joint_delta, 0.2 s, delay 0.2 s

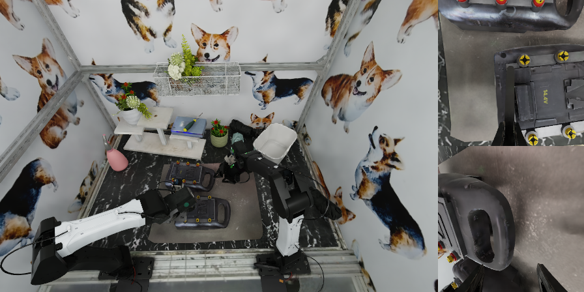R joints 20 109 74 -34 -36 34, 353 -66 72, 6 65 -76, -9 -75 -65, 52. L joints -61 76 60 -60 -21 -51, 179 105 136, 43 -2 -90, -12 -99 -4, 8. Camera -127 -58 880, 65 -1 -76, -2 -100 -1

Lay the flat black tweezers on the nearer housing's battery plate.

R500500500500500500501 L468575550550452435492
